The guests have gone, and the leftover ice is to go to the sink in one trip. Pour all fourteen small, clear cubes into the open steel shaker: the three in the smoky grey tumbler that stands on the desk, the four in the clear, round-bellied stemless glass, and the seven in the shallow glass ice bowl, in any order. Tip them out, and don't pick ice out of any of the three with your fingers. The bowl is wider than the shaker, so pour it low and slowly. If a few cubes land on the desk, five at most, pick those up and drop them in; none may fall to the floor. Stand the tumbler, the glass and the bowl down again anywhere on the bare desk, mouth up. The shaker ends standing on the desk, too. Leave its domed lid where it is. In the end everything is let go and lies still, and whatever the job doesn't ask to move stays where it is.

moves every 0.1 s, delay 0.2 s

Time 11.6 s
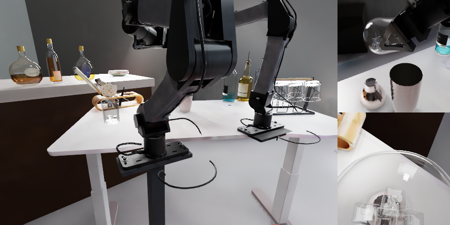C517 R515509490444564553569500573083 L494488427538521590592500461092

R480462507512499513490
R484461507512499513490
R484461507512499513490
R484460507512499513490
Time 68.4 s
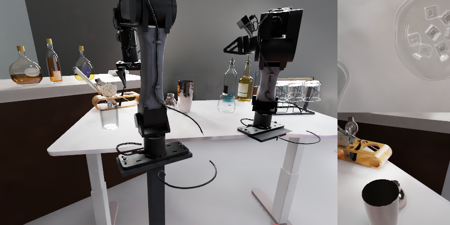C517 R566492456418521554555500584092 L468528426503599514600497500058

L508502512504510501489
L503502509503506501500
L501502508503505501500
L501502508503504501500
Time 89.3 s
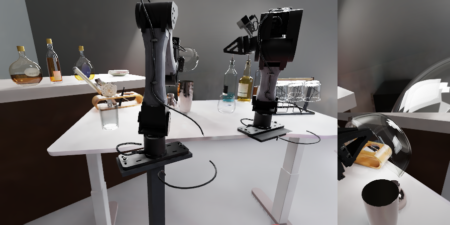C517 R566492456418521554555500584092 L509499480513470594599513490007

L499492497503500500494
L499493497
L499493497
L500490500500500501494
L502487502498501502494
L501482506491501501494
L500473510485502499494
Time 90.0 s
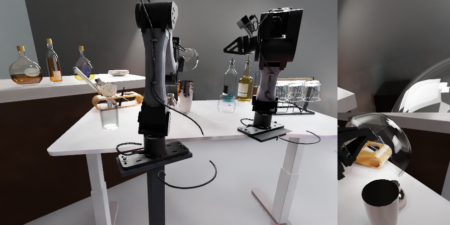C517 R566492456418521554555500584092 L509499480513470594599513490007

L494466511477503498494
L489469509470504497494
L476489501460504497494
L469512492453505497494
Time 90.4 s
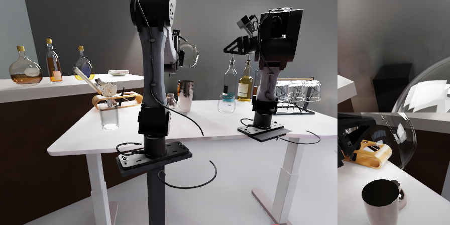C517 R566492456418521554555500584092 L508492483513483598599513489007

L467544482445506498494
L468563473442508498494
L475572460442509496494
L481574451443510495494
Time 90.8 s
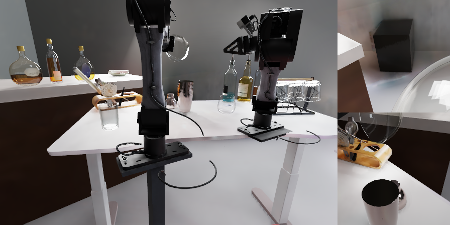C517 R566492456418521554555500584092 L497487485511512599599509488007

L488579444444511494494
L491581437445511493494
L491579430446510493494
L490575425447508493494
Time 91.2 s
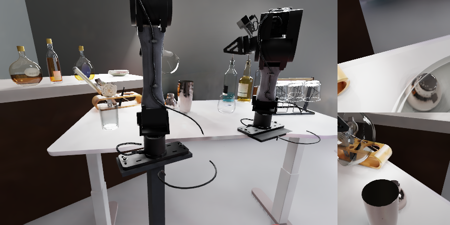C517 R566492456418521554555500584092 L484508474512564576599500485007

L492568422448508493494
L493563419449508492494
L494559416449507492494
L495556413449506492494
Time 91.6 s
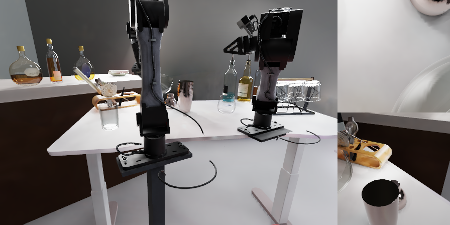C517 R566492456418521554555500584092 L477532457515592537598491484007

L498548420455506492494
L503542425458505492494
L506535442468504493494
L507530459477503494494
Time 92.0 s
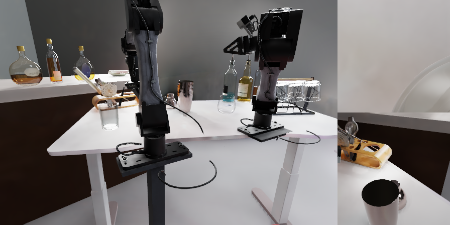C517 R566492456418521554555500584092 L471548444515599506598486485007

L509522466481501493494
L511517470484500493494
L513511470484500492494
L514507468484500491494
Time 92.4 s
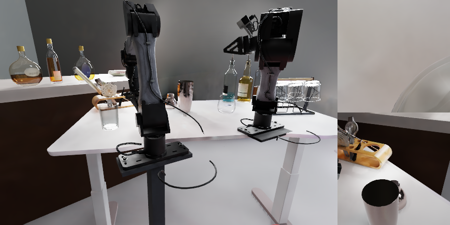C517 R566492456418521554555500584092 L469560438513599490598485484007

L515503468484500491494
L515503468484500491494
L515503468484500491526
L515503468484500491526
L515503468484500491520
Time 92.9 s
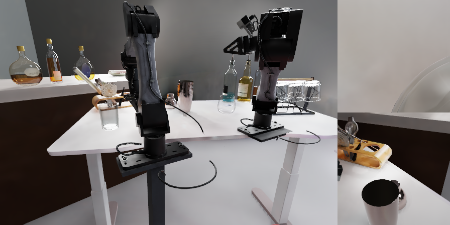C517 R566492456418521554555500584092 L468561438513599489598486484009

L514501468485500492500
L514498470486500492500
L512495472488499493500
L511495475489499494500
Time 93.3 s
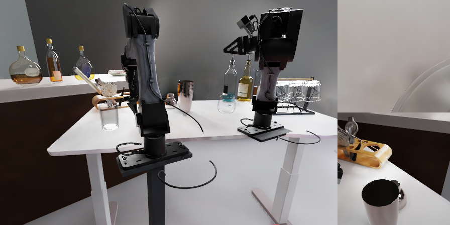C517 R566492456418521554555500584092 L469563437514598486597484485031

L511495476489499494500
L510495476489499494500
L511495476489499494500
L510495476489499494500
L510494476490499494500
L510494476490499494500
L510495476490499494500
L510494476490499495500
L509494477490499495500
L509494477490499495500
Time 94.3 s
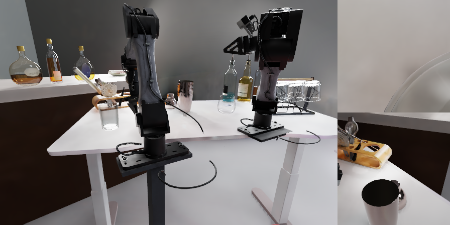C517 R566492456418521554555500584092 L470563436516598485597482485031

L509494478490499495500
L509494478490499495500
L509494478490499495500
L509494478490499495500
L509494478490499495500
L508494479491499495500
L507495482492500496500
L505496485493500497500
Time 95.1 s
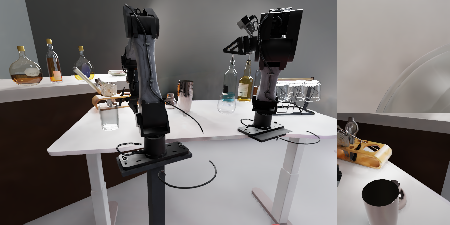C517 R566492456418521554555500584092 L471563434517597482597480485031

L505496487494500498500
L504496489495500498500
L504497489495500498500
L504497490495500498500
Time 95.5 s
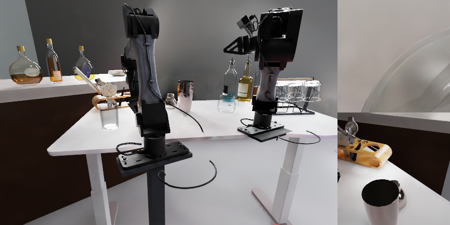C517 R566492456418521554555500584092 L471563433518596480597479486031

L504497490496500498500
L504497490496500498500
L503497490496500498500
L502491491496500498509
L501485493496500498509
L498472495497500499514
L495459500498500499510
L501445500502501499514
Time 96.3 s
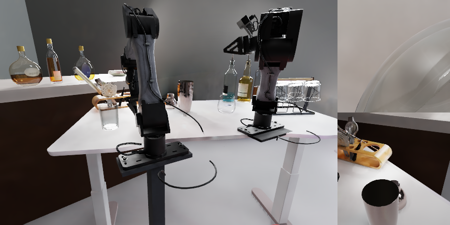C517 R566492456418521554555500584092 L471562432519596478597478487042

L508436497504502498509
L525431485509504498514
L538427478514505498510
L548425475520506499514
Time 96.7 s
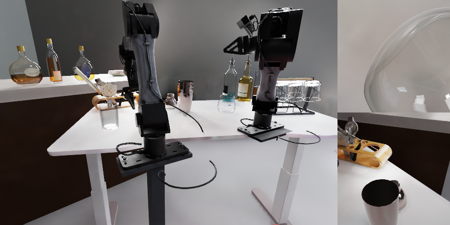C517 R566492456418521554555500584092 L470550435519597482597478486059

L555428473523506498510
L555431476525505498514
L553431479526503497510
L551431484528502497511
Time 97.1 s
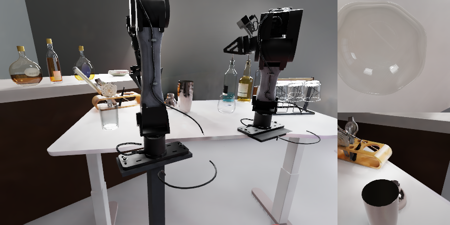C517 R566492456418521554555500584092 L481530431517598502595484474075

L548429488530500497507
L548425491531499495500
L547422492533498493500
L540427493530495493500
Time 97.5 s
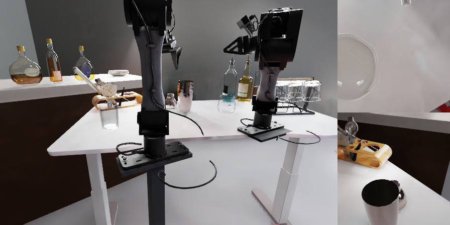C517 R566492456418521554555500584092 L500508425521593530591492460090

L533433496528493493500
L519448502522491494500
L508461506518490495500
L499471509514489496500
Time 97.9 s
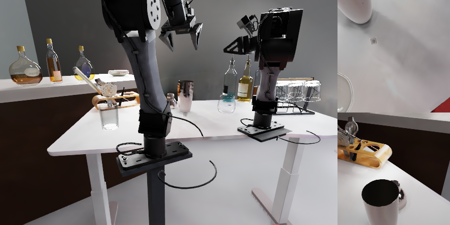C517 R566492456418521554555500584092 L517491419529583548588497452090

L496473509513491496500
L496473509513493496500
L497474509513494495500
L497474508513495496500
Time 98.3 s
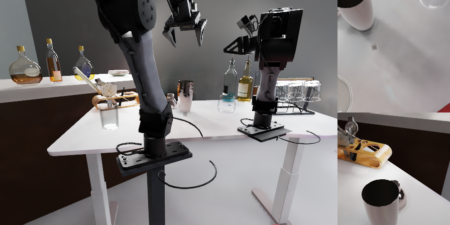C517 R566492456418521554555500584092 L518489419527582551590498456090

L498475508512495496500
L498475508512495496500
L498475508512496495500
L498475508512496496500
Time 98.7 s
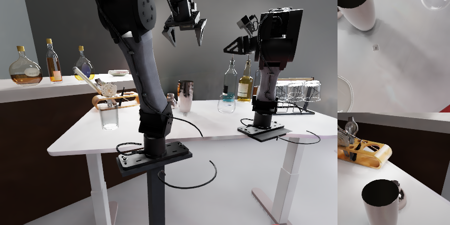C517 R566492456418521554555500584092 L518489419526581552590498457090

L498475507512496496500
L499475507512497496500
L499475507512496496500
L498475507512496496500
L498475507512496496500
L498475507512496496500
L498475507512496496500
L498475508512496496500
L499478507511497496500
L500485505508498497500
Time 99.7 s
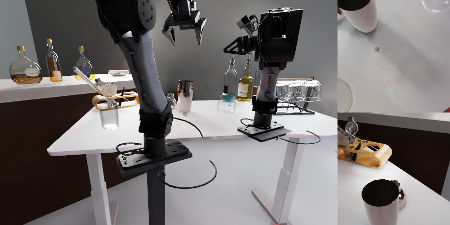C517 R566492456418521554555500584092 L518488420526581553591499458090

L500490504506498498500
L500492504505498498500
L500492503504499498500
L500493503504499498500
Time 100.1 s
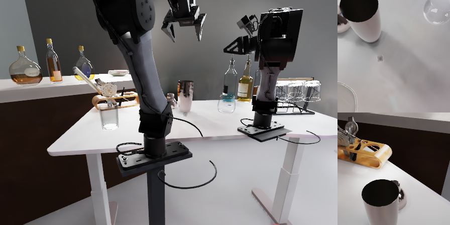C517 R566492456418521554555500584092 L517485421526577558591499459090

L500493503504499499500
L501493503504499499500
L501499504503498499492
L501506506503498499492
L503517513505496497486
L504527519507495496490
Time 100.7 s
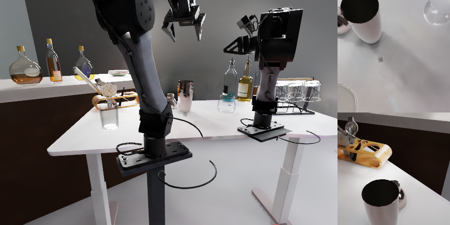C517 R566492456418521554555500584092 L518484421526576559591500460086

L506531523510493496486
L507530526512492495490
L507526527513492494495
L506526527512491494490
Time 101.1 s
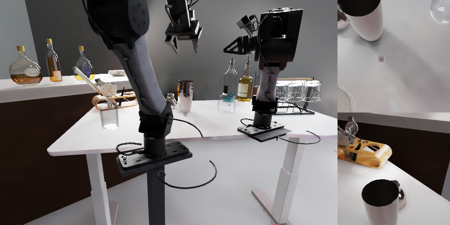C517 R566492456418521554555500584092 L518496423525576560593499463068

L506526527512491494490
L506529525511491495495
L504516520510493495500
L503516520510493495491
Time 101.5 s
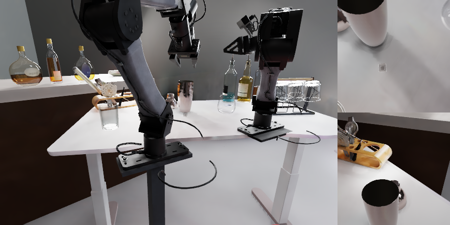C517 R566492456418521554555500584092 L519510428522572565595499469056

L503518521510492495491
L503531520509492496495
L503524517508493497500
L504523519508493497490
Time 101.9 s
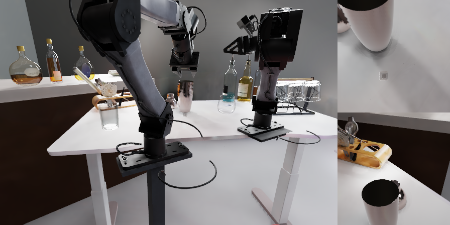C517 R566492456418521554555500584092 L520519432520569569597499474048

L504525521509492497490
L504536521507492497495
L502529517506493498500
L503525519508492497500
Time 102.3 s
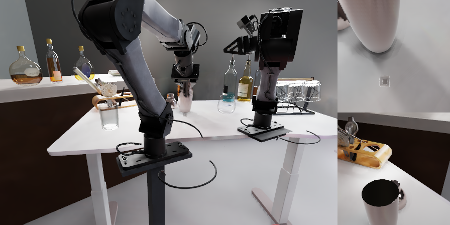C517 R566492456418521554555500584092 L521528435517567573598499478038

L504524520511492496500
L503532520510491496500
L501521515508493496500
L501513514508493496500
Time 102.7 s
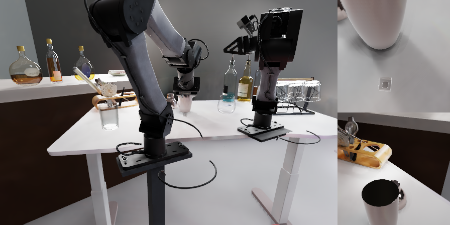C517 R566492456418521554555500584092 L522540439513565574599499483038

L501508513509494496500
L499516510506494498500
L497519506504495499500
L498511505504496499500
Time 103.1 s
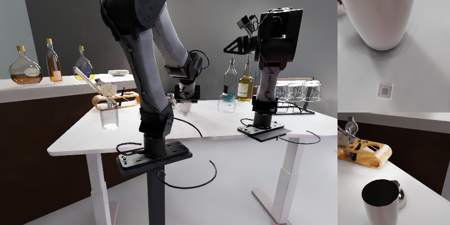C517 R566492456418521554555500584092 L522549442510563577599498489038

L498507503504496500500
L497507501502497500500
L495510499500497501500
L493512497499497502500
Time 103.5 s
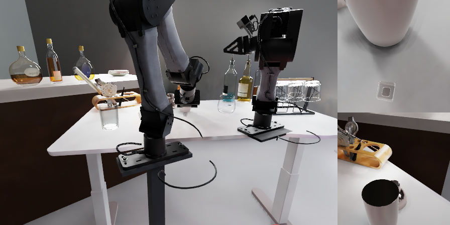C517 R566492456418521554555500584092 L522553443508562578600498491038

L493514496499497503500
L492514496498497503500
L493512496499497502500
L494508497
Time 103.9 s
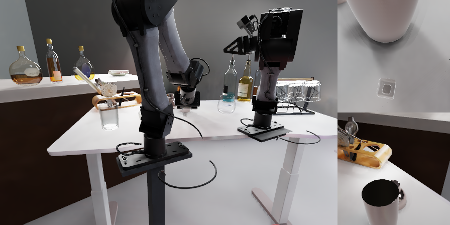C517 R566492456418521554555500584092 L522555443507563578600499491038

L494507497
L495506498
L495506498
L495505498
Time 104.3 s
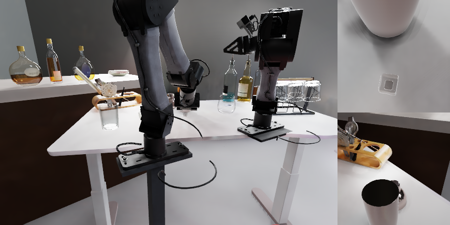C517 R566492456418521554555500584092 L521556443507564577600500492038

L495505498
L495506498
L495506498
L495505498
L495506498
L495506498
L495506498
L495506498
L495506498
L496505498
L498501500
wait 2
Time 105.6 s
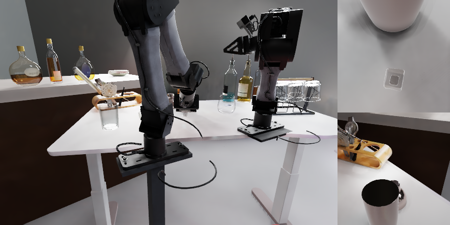C517 R566492456418521554555500584092 L520558442505564577600501493038

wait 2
L501500503502500500500
L501500506504501500500
L502499515512500498500
L504496524518500496500
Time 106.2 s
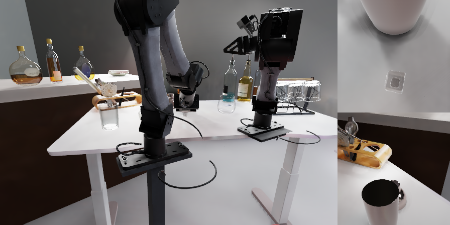C517 R566492456418521554555500584092 L520558443504563578600501494038

L504496530522501496500
L506492533524502495500
L504485528521501496500
L505483525516502497500
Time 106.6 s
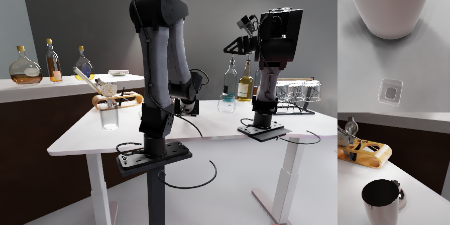C517 R566492456418521554555500584092 L521563445505557582600500494038

L506482523512502498500
L504491520507502500500
L505496518504503501500
L506493515504503500500
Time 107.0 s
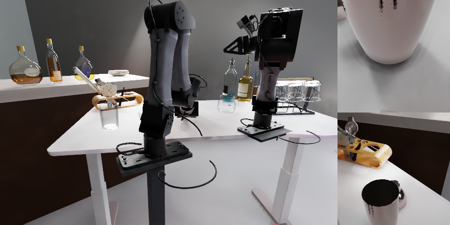C517 R566492456418521554555500584092 L522563452507546589600498493038

L506494514503504500500
L506497512502504500500
L505500513501504501500
L506500512500504501500
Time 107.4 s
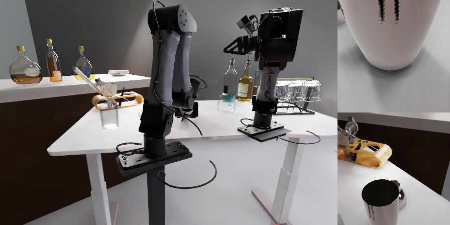C517 R566492456418521554555500584092 L521564453506545589600498494038

L506499511501504501500
L506498511501504500500
L505499509500504500500
L505496508501504500500
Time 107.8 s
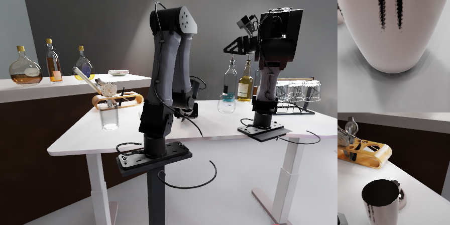C517 R566492456418521554555500584092 L521566455505545589600499494038

L506495508501504500462
L506495507501504500462
L506495507501504500482
L506495507501504500482
